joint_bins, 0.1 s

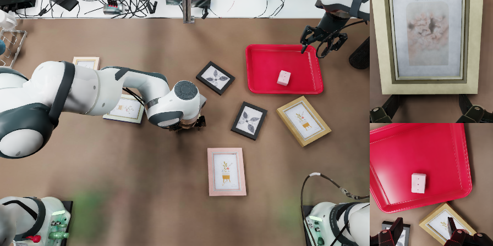R joints 11 22 -10 -97 9 108 12, 603 -483 210, -19 7 -98, -24 -97 -3, 71. L joints -37 41 -21 -105 24 142 -80, 357 -1 7, 0 0 -100, 16 -99 0, 89. Camera 10 -22 973, 36 3 -93, 2 -100 -3

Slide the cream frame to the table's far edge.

129 138 129 130 131 134 132 207 128 132 131 137 125 125 124 255
